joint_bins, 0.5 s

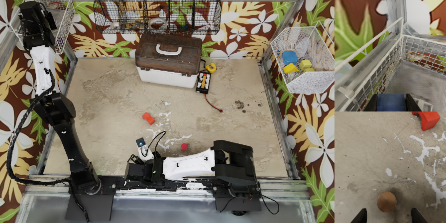R joints 87 104 62 -26 37 54, 114 76 67, 60 27 -75, 43 -90 2, 52. L joints 17 134 149 -26 -13 6, 617 537 388, 84 51 -20, 48 -86 -17, 29. Camera -134 -34 925, 48 3 -87, 2 -100 -2

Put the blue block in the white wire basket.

128 128 128 127 128 128 142 130 127 127 128 130 128 0
